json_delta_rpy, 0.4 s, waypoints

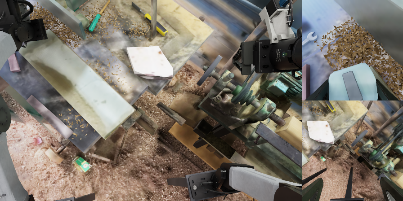R 276 -329 308, 45 1 -89, -3 -100 -2, 92. L 628 277 62, 68 2 -73, 3 -100 0, 66. Camera 57 1 729, 33 -14 -93, -17 -98 9

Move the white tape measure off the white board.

{"right": {"position": {"x": 0.0, "y": 0.0, "z": 0.1}}, "left": {"position": {"x": 56.2, "y": 30.6, "z": -5.0}, "rotation": {"roll": 0.0, "pitch": -3.2, "yaw": -1.0}, "grip": 0.27}}
